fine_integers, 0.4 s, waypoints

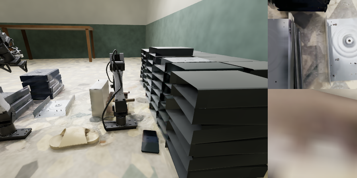R 324 -292 78, -34 3 -94, 4 -100 -5, 4. L 271 347 320, 47 -1 -88, -3 -100 0, 92. Camera -682 -289 514, 92 -14 -36, -15 -99 0
32376,-29229,7761,-30512,-802,5418,404,27131,34718,31982,30406,-374,7545,9180

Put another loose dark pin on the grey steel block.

30374,-28523,14957,-28949,-4742,-1039,140,27142,34717,32008,30402,-382,7564,9180
